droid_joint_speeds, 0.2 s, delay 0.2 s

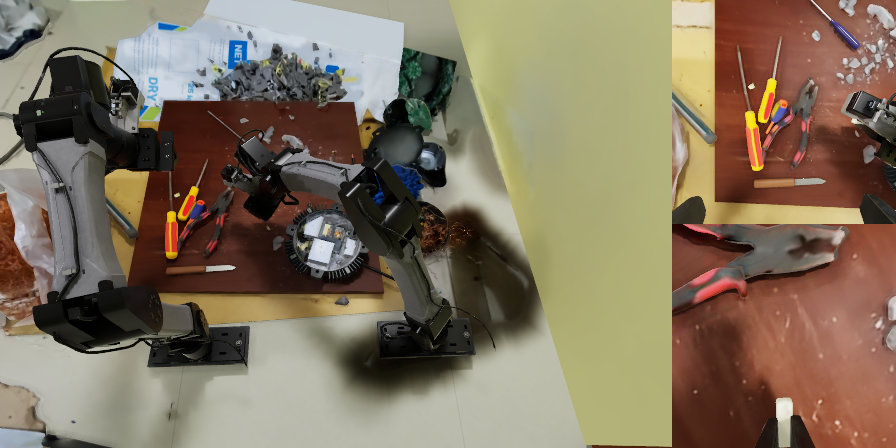R joints 48 121 92 -37 -6 -14, 321 131 62, 18 37 -91, 89 -46 -1, 8. L joints 12 76 99 -84 7 10, 275 292 321, 48 0 -88, 1 -100 1, 92. Camera -190 -28 888, 49 -3 -87, -4 -100 2

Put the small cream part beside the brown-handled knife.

[0.32, 0.03, 0.04, 0.02, 0.15, 0.30, 0.96, 0.00, 0.00, 0.00, 0.00, 0.00, 0.00, 0.00]
